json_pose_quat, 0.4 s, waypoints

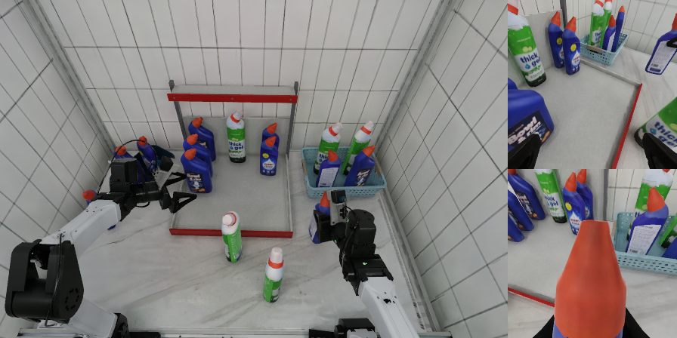R 319 -256 189, 88 26 -41, 25 -97 -6, 39. L 393 152 214, 43 -84 -34, -87 -48 10, 92. Camera -116 -57 900, 65 1 -76, 1 -100 0
{"right": {"position": [0.319, -0.256, 0.189], "rotation": [0.095, -0.834, -0.092, -0.536], "gripper": 0.039}, "left": {"position": [0.393, 0.152, 0.214], "rotation": [0.325, 0.718, -0.392, 0.474], "gripper": 0.092}}

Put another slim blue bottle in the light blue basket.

{"right": {"position": [0.372, -0.311, 0.191], "rotation": [-0.026, -0.819, 0.085, -0.567], "gripper": 0.000}, "left": {"position": [0.332, 0.108, 0.217], "rotation": [0.406, 0.620, -0.537, 0.403]}}
